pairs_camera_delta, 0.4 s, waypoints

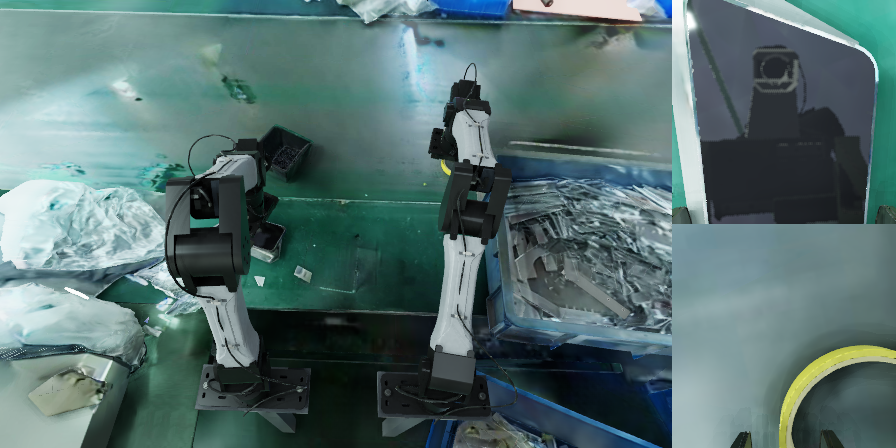R 287 -177 1061, 7 20 98, 97 21 -12, 35. L -193 15 935, -13 48 87, 37 -78 50, 92. Camera 835, 0 -53 -85

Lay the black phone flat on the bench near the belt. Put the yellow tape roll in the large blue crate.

R: position x=+0 y=+2 z=+0 grip=-1 | L: position x=+0 y=-3 z=-4
